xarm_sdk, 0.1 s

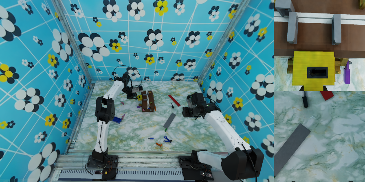R 281 -285 160, 41 0 -91, 1 -100 1, 57. L 451 85 123, 1 -58 -81, -100 -5 2, 20. Camera -118 69 883, 64 1 -77, 1 -100 -1
right.set_servo_cartesian([280.8, -284.6, 160.3, 179.6, -24.3, 0.5])
right.set_gripper_position(528)
left.set_servo_cartesian([451.5, 85.5, 123.0, 178.7, -35.6, -86.4])
left.set_gripper_position(182)

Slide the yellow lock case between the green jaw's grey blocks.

right.set_gripper_position(526)
left.set_servo_cartesian([452.0, 81.8, 125.7, 179.5, -36.1, -87.6])
left.set_gripper_position(0)
